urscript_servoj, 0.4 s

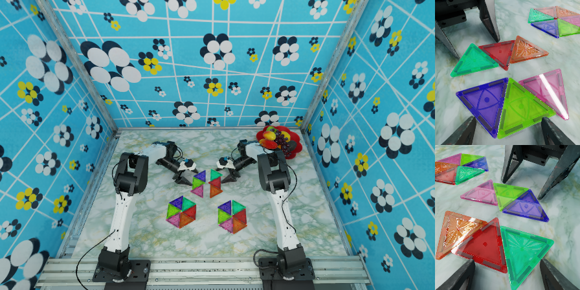R joints 13 147 110 -61 -58 -99, 411 -69 13, -25 82 -52, 96 30 0, 71. L joints -13 146 109 -63 57 100, 398 69 14, -29 -79 -54, -95 32 3, 71. Camera -116 -49 898, 64 -1 -77, -1 -100 0
servoj([0.2214, 2.5690, 1.9264, -1.0573, -1.0141, -1.7295]) # right
rq_move(59) # right
servoj([-0.2240, 2.5468, 1.9059, -1.1066, 0.9931, 1.7524]) # left
rq_move(59) # left

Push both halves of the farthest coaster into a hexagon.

servoj([0.2478, 2.4836, 1.8019, -1.0147, -0.9774, -1.7162]) # right
rq_move(60) # right
servoj([-0.2435, 2.4841, 1.8149, -1.0402, 0.9721, 1.7260]) # left
